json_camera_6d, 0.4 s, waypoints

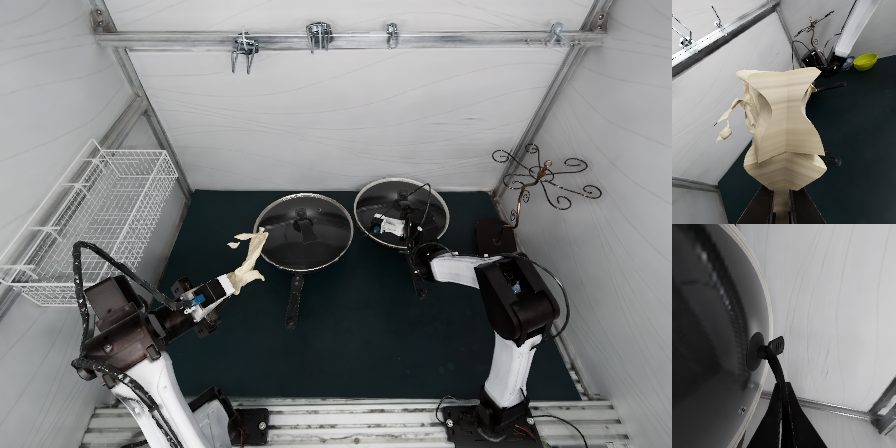R 214 -44 974, 1 -61 79, 1 -79 -61, 5. L -190 113 608, 65 -37 66, 53 85 -4, 9. Camera 883, 1 -65 -76
{"right": {"position": [0.214, -0.044, 0.974], "rotation": [-1.000, -0.010, 0.002, 0.007, -0.789, -0.615], "gripper": 0.005}, "left": {"position": [-0.190, 0.113, 0.608], "rotation": [0.549, -0.374, -0.748, 0.525, 0.850, -0.040], "gripper": 0.009}}

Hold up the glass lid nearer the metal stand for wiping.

{"right": {"position": [0.213, -0.074, 0.945], "rotation": [-1.000, -0.017, 0.002, 0.011, -0.776, -0.631], "gripper": 0.000}, "left": {"position": [-0.191, 0.116, 0.611], "rotation": [0.548, -0.370, -0.750, 0.522, 0.852, -0.039], "gripper": 0.000}}
